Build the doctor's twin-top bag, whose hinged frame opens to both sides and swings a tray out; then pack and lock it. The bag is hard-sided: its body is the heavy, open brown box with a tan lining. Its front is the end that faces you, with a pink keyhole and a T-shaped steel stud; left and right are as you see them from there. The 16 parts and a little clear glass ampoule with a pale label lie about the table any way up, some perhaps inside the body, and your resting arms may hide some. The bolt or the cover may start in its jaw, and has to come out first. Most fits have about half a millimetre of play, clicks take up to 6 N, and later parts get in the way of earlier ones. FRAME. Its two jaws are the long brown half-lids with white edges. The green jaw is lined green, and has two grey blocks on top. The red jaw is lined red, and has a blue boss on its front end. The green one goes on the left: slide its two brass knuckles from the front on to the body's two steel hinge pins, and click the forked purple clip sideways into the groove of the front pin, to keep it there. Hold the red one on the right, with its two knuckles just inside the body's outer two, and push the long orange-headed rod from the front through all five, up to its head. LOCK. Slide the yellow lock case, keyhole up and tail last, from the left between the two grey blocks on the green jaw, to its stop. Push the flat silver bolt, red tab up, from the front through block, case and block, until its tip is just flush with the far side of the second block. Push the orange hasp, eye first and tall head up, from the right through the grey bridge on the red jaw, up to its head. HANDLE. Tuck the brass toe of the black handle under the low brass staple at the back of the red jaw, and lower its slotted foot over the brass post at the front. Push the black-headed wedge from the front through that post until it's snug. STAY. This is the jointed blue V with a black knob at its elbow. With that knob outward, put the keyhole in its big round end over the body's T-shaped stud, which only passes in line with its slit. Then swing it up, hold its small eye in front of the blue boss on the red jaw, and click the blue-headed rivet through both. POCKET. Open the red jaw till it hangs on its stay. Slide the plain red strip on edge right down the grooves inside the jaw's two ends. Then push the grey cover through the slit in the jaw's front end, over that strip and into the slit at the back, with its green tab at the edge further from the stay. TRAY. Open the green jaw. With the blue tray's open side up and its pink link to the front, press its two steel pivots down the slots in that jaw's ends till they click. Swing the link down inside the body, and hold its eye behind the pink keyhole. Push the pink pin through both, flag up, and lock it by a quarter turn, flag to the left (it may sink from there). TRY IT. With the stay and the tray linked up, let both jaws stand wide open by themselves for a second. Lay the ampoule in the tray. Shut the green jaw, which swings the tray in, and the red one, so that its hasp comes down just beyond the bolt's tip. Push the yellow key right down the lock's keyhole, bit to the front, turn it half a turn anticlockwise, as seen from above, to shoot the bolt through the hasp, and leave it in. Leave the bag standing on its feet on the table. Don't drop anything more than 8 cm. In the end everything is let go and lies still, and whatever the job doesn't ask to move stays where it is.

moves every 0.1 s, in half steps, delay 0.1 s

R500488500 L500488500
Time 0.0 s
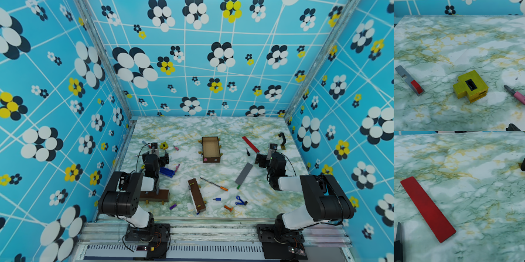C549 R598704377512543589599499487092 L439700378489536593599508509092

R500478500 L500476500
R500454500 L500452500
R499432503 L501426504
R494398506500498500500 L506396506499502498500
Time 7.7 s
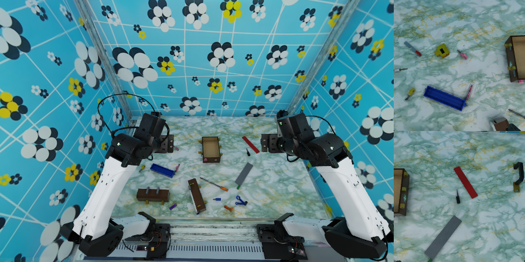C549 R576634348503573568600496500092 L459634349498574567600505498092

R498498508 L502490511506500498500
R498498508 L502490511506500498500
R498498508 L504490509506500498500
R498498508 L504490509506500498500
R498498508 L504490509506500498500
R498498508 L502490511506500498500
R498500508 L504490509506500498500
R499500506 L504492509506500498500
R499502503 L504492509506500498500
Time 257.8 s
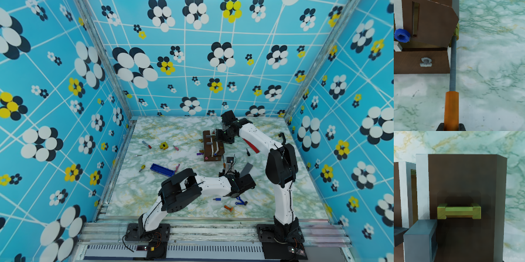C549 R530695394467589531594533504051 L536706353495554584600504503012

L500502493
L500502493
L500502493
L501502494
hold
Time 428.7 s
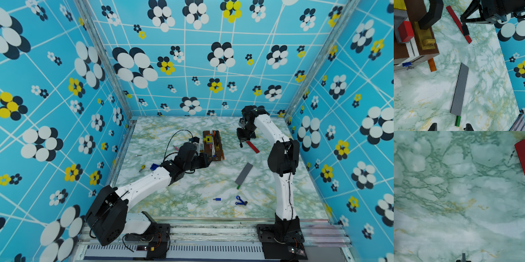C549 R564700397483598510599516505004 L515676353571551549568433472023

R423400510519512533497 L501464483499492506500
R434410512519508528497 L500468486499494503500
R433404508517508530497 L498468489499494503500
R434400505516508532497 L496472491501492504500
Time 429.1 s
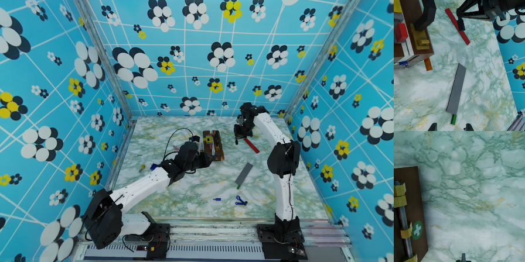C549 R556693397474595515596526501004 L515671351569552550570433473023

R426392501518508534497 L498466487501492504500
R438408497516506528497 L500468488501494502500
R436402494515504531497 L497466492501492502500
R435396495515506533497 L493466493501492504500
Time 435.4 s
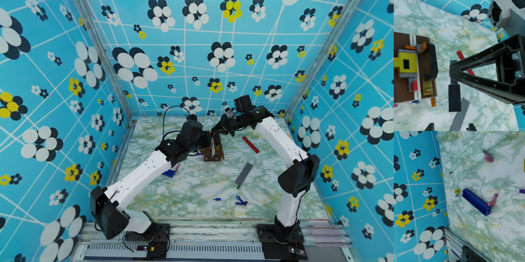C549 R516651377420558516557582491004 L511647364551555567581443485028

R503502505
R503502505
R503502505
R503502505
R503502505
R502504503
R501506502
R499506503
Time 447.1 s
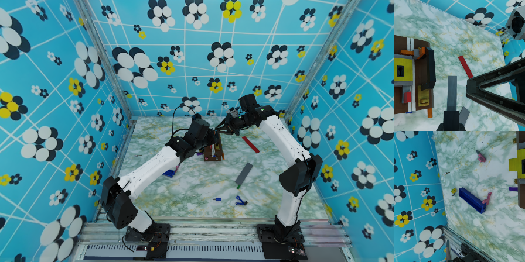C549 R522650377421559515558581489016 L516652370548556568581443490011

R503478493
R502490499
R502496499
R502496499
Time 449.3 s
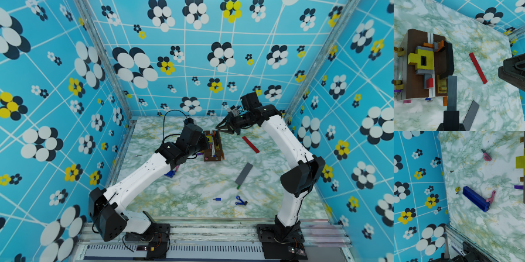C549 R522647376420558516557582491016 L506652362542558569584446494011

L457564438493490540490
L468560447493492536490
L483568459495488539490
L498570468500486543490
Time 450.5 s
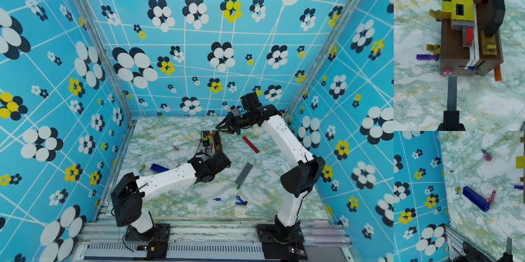C549 R522647376420558516557582491016 L513679351506570571599490502011

L558522522511494517490
L551518519510496515490
L540514514509496513490
L528514513506496513490
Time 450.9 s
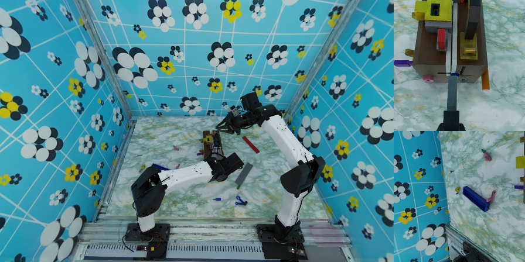C549 R522647376420557516557582491016 L522683355501568573600496503011

L520514513505498511490
L516516513504498509490
L512516511504498509490
L511512510504498509490
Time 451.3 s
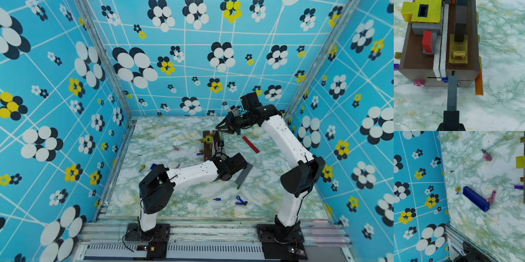C549 R522647376420557516557582491016 L526686357499567574600497504011

L508512509503498508490
L504514509503500508490
L503516512503500508490
L500518512503500508490
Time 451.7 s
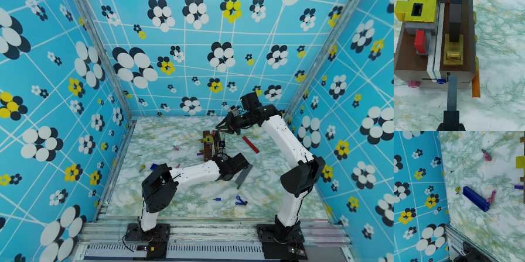C549 R522647376420557516557582491016 L527687358499566575600497504011

L497520509502498511490
L496520505500498512490
L494518502500498512490
L494516502500500512490
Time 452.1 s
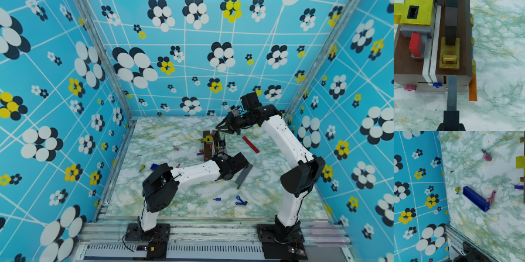C549 R522647376420557516557582491016 L528687359499566575600496504011

L494514502499500510490
L494514502499500510490
L491514501499498510490
L491514501499498510490
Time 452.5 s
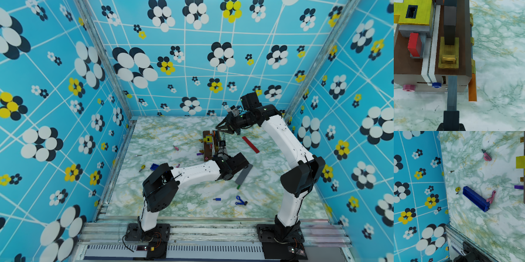C549 R522647376420557516557582491016 L528687360499566576600496504011

L491514501500498512490
L491514501500498512490
L491514501499498510490
L491514501499498510490
L491514501499498510490
L491514501499498510490
L491514501499498510490
L491514501499498510490
L493510500499500510490
L496502501
hold
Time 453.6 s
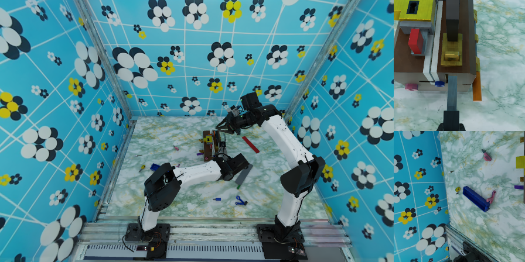C549 R522647376420557516557582491016 L528689360497566575600500504011

hold
hold
hold
hold
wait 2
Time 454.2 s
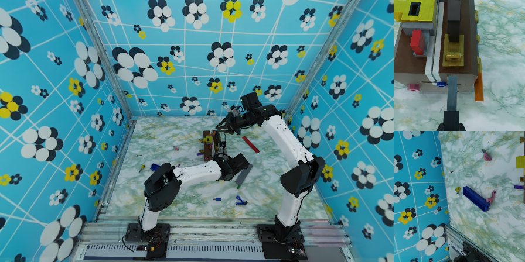C549 R522647376420557516557582491016 L527689360496566575600501504011

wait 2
L501504504
L501508509
L499512513
L501512516
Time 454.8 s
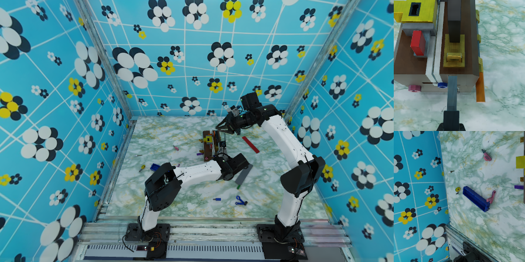C549 R522647376420557516557582491016 L527690360495566575600503504011

L502510511
L505510511
L505510511
L503512515
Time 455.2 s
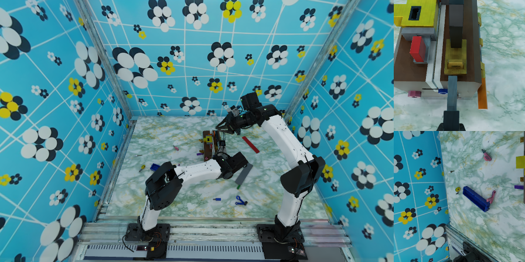C549 R522647376420557516557582491016 L526690362495565576600503505011

L503512512
L505508508
L508506502
L509506499
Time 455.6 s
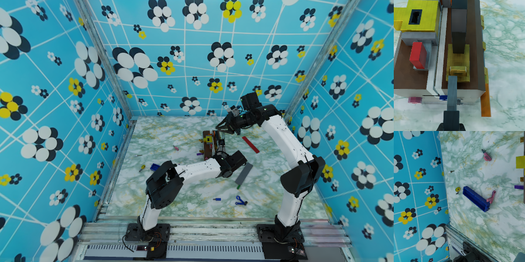C549 R522647376420557516557582491016 L526691364494565576600503505011

L509506499
L507506500
L509506499
L509506499
L508506497
L508506497
L508504497
L508504497
L508504497
L506506498
L506504498
L506506498
L505506497
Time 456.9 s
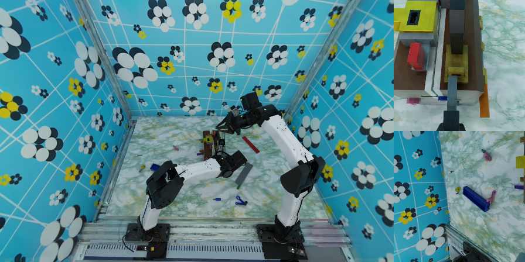C549 R522647376420557516557582491016 L526691365494565576600503505011

L505506497
L505506497
L505506497
L505506497
L505506497
L505506497
L503506498
L503506498
L501506497
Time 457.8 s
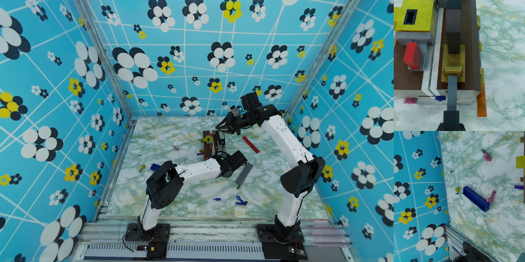C549 R522647376420557516557582491016 L527691365496565576600501504011

L499506498
L498506497
L497506499
L497506502
L497506502
L497506502
L497506499
L497506499
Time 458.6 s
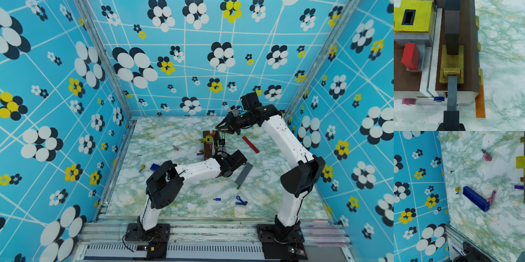C549 R522647376420557516557582491016 L527691365496565576600501504011

L497506499
L497506499
L497506499
L497506499
L497506499
L497506499
L497506499
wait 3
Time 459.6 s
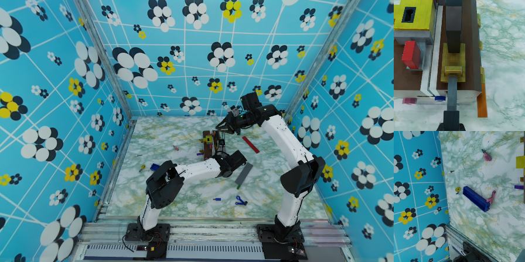C549 R522647376420557516557582491016 L527692365496566575600501504011

hold
L499500503
L500500507
L501500509
L501500509
L501500509
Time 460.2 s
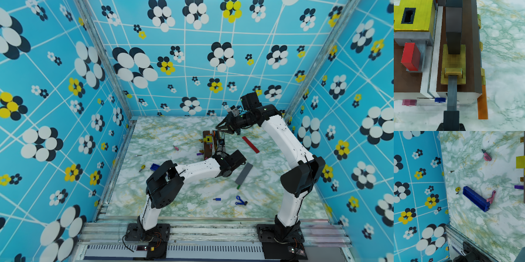C549 R522647376420557516557582491016 L527692365496565575600501504011

L500500512
L500500507
L501500504
hold
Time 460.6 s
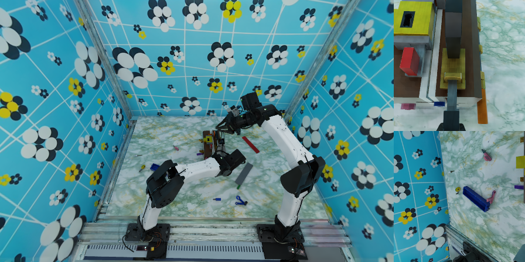C549 R522647376420557516557582491016 L527692366496565576600501504011

hold
hold
L502500506
L501500509
L499498510493500500490
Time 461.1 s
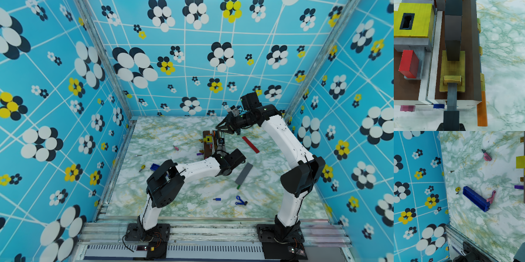C549 R522647376420557516557582491016 L527692367496565576600501505011

L499498513490502499490
L499498513488502500490
L499500513489502502490
L501500504492502503490
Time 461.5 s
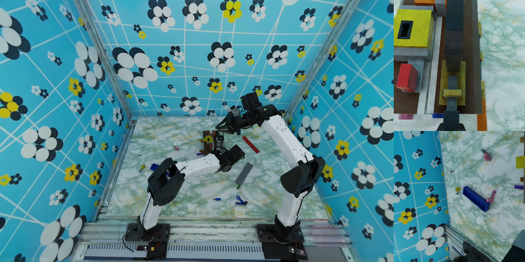C549 R522647376420557516557582491016 L527692370496568574600500505011

hold
hold
hold
hold
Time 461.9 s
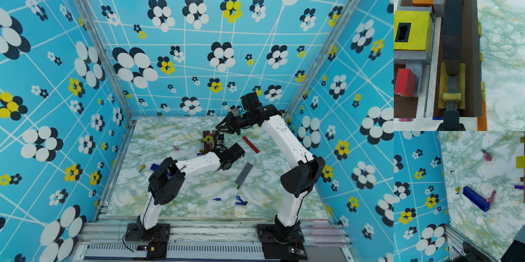C549 R522647376420557516557582491016 L527692371496569572600501505011

L497496507502498499490
L494492513506496498490
L493488519508494497490
L492484524511492498490
L489480531512490497490
L486478538516488495490
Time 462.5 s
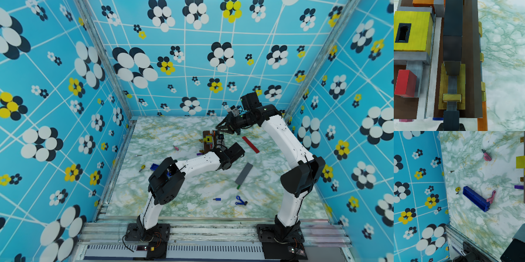C549 R522647376420557516557582491016 L527692371496569572600501505011

L486478538516488495490
L488478537516488495490
L491482527514492496490
L495484522511494495490
L497488517509494496490
L499488513508496497490
L501492509506498498490
L502494503
L504498499503500498490
L505498497502500499490
L505498497
L505498497
L505498497
L505498497
L505498497
L503498498
hold
L499498503499498498508
L496498505497498499500
L495494511
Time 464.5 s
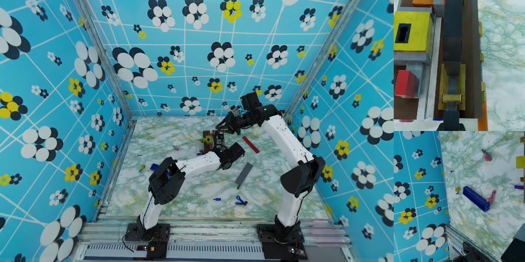C549 R522647376420557516557582491016 L527692371495570572600502505012

L495490515498496497500
L494484523501494494500
L490478533507492493500
L490480533509492492500
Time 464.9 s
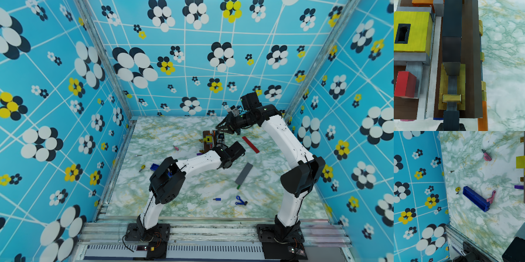C549 R522647376420557516557582491016 L527691371495571570600502505012

L490480533510492493500
L491480530510492493500
L491480530509492492500
L490480533509492492500
L490480533510492493500
L491480530510492493500
L489480531510492493500
L492480532509492492500
L491480530510492493500
L491480530510492493500
L490480533510492493500
L491480530510492493500
L492480532510492493500
L489480531510492493500
L491480530510492493500
L492480532510492493500
L492480532509492492500
L492480532510492493500
L491480530510492493500
L489480531510492493500
L489480531510492493500
L491480530510492493500
L491480530510492493500
L490480533510492493500
L494486523507494496500
L498494508502498499500
L500500500500500500500
hold
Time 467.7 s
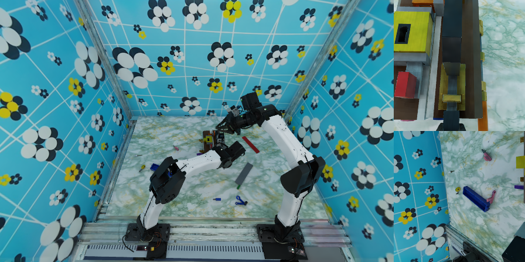C549 R522647376420557516557582491016 L527691371495571570600503505012

hold
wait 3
L498500501500500500514
L498500501500500500512
L498500501500500500507
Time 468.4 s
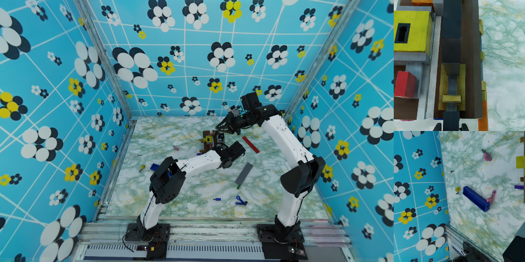C549 R522647376420557516557582491016 L527692371495571570600503505020

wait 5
L501494490
L501488480
L496476464501500497500
L490464449
L449446445507490478500
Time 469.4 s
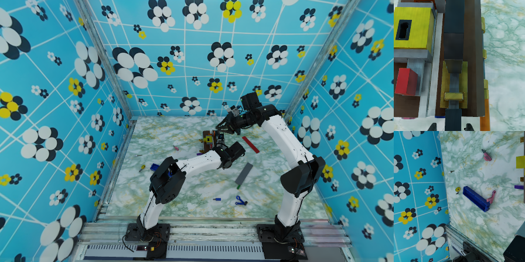C549 R522647376420557516557582491016 L526693370494572569600504505024

L412422450515482457500
L387406469523472432500
L394394495528466412500
L416396517533466402500
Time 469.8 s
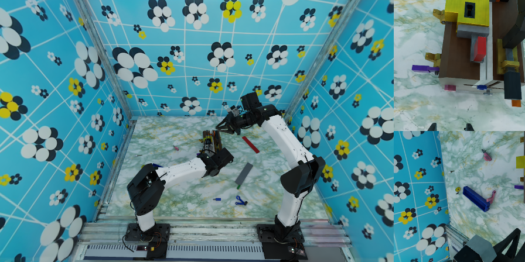C549 R522647376420557516557582491016 L510687361498570571599489513024

L433404525534470399500
L452406532536474398500
L462402537537478397500
L479396540539482395504
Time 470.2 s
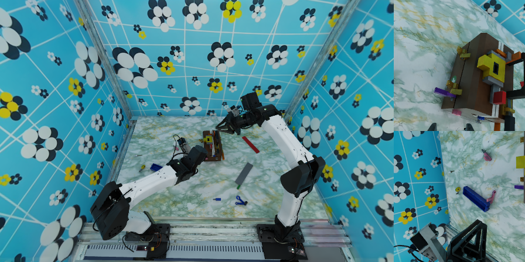C549 R522647376420557516557582491016 L494678364511557581580446526024

L488392544543484395500
L502388547545488394500
L510386548550492393500
L521388543549496403500
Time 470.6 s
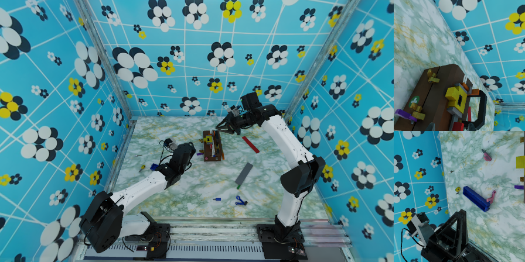C549 R522647376420557516557582491016 L489670370521536591545414523027

L528398539547498414500
L537414531540502430500
L537424524535504441500
L534432516530504454500
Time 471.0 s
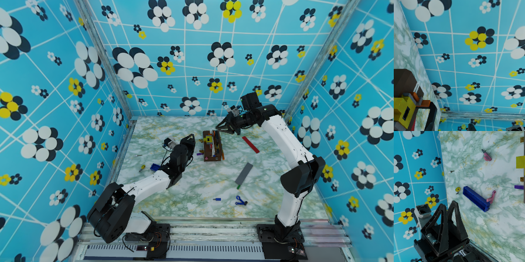C549 R522647376420557516557582491016 L492663378525512596512401510027

L533440510526504464500
L527442504522504471500
L525444502520504475500
L519444500518504481500
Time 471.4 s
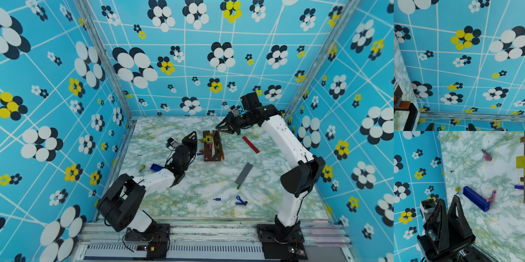C549 R522647376420557516557582491016 L496662381527503596499400503027

L515446497516502485500
L512452497513502487500
L513454494511502488500
L511456495511504488500
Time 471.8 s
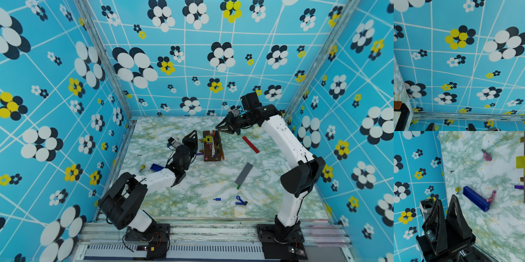C549 R522647376420557516557582491016 L496660381526500597496400501027

L513458494511504491500
L513458494511504491500
L511458495511504491500
L513458494511504491500
L513458494511504491500
L513458494511504491500
L513458494511504491500
L513458494511504491500
L511462495511504491500
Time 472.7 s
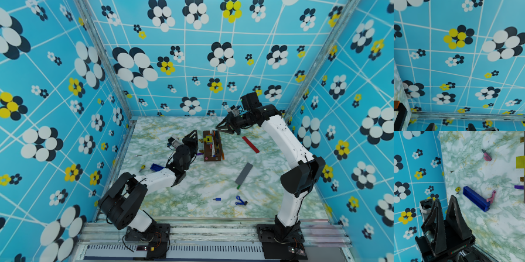C549 R522647376420557516557582491016 L497659381526499596495400500027

L505472497507502493500
L501482497504502495500
L501488497
L501488497
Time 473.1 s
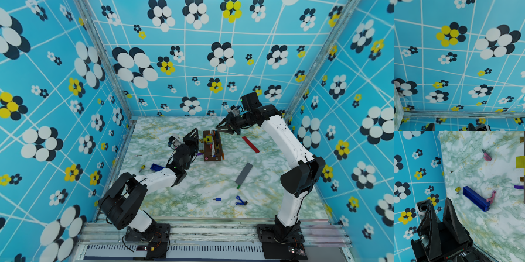C549 R522647376420557516557582491016 L498656381527496596493400498027

L501488497
L501488497
L501488497
L501488497
L499490498
L501492497
L499494498
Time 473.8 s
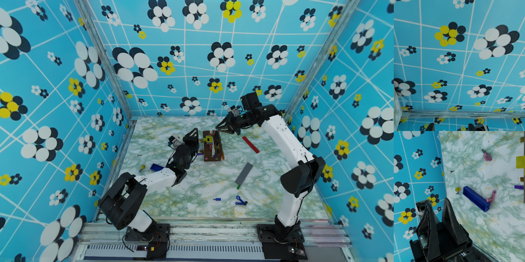C549 R522647376420557516557582491016 L498656381527495596492400497027

L499496498
L501496497
R498508494499498496500 L501496497
R495516489497496492500
R496532479496496486500
R500546474491494479500
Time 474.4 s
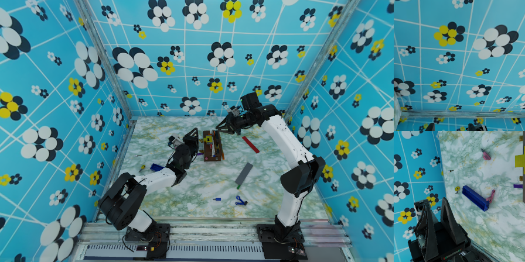C549 R522647376420558515557581490016 L498655381527495596492400497027

R503568460489492472500
R508586450487490466500
R510586453487490466500
R515582447489488464500
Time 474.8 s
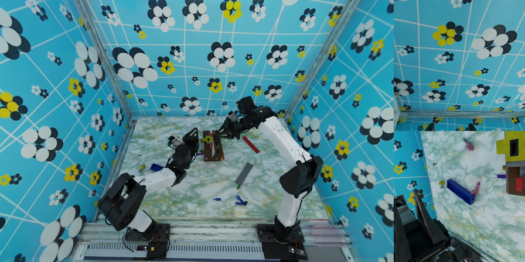C549 R522658370428569507568572487016 L497655381527494596491400496027

R520574446490488463500
R521570448490488466500
R525570443490486466500
R529570438489484464500
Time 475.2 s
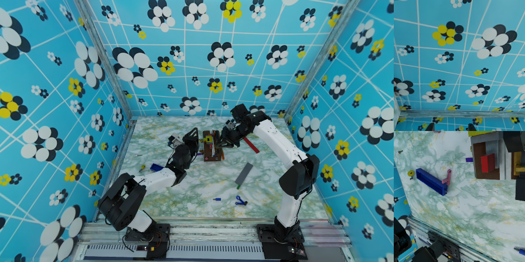C549 R524667364437578501577562488016 L498655381527494596491400496027

R531564441490484466500
R533562438490482466500
R538562434490482466500
R536556438491482468500
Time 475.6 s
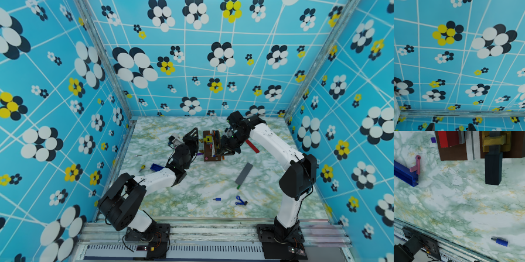C549 R527676356449586493586550491016 L498655381527494596491400496027

R539554436490480466524
R544556433490478466524
R545550437489480469513
R550550434488478467500
